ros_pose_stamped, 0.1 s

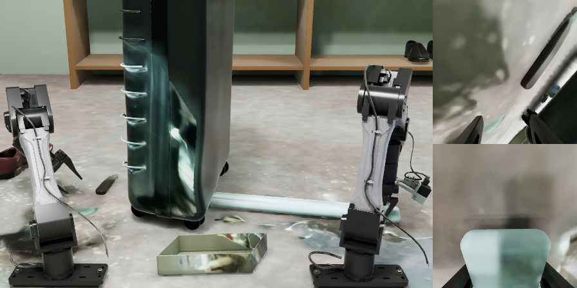R 285 -448 21, -6 2 -100, -97 23 6, 69. L 420 399 44, 8 -66 -75, 43 -65 62, 53. Camera -1019 -22 663, 94 0 -33, 1 -100 0
right_pose: {position: {x: 0.2850, y: -0.4477, z: 0.0210}, orientation: {x: 0.622, y: -0.783, z: -0.025, w: 0.016}}
right_gripper: {position: 0.0691}
left_pose: {position: {x: 0.4204, y: 0.3988, z: 0.0436}, orientation: {x: 0.908, y: 0.223, z: -0.041, w: 0.353}}
left_gripper: {position: 0.0529}

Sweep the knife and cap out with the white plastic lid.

right_pose: {position: {x: 0.2678, y: -0.4461, z: 0.0252}, orientation: {x: 0.635, y: -0.772, z: -0.005, w: -0.001}}
right_gripper: {position: 0.0636}
left_pose: {position: {x: 0.4204, y: 0.3987, z: 0.0437}, orientation: {x: 0.907, y: 0.223, z: -0.042, w: 0.354}}
left_gripper: {position: 0.0528}
